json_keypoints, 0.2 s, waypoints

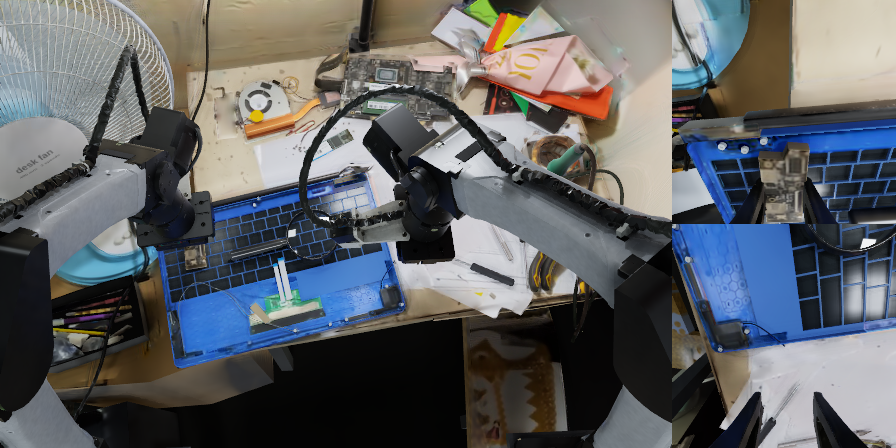R 285 -95 66, -1 6 -100, 100 3 -1, 38. L 327 216 10, 4 -4 -100, 12 -99 5, 28. Camera 29 17 810, 36 -1 -93, -4 -100 0
{"right": {"points": [286.2, -102.0, 186.2, 256.4, -95.7, 66.7, 314.1, -93.7, 66.3]}, "left": {"points": [322.1, 221.3, 130.1, 330.3, 192.0, 11.5, 324.6, 240.0, 9.2]}}

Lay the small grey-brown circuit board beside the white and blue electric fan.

{"right": {"points": [286.1, -102.1, 186.2, 255.9, -95.8, 66.7, 314.3, -93.8, 66.3]}, "left": {"points": [318.6, 221.6, 140.3, 324.5, 197.6, 21.4, 320.1, 234.5, 19.5]}}
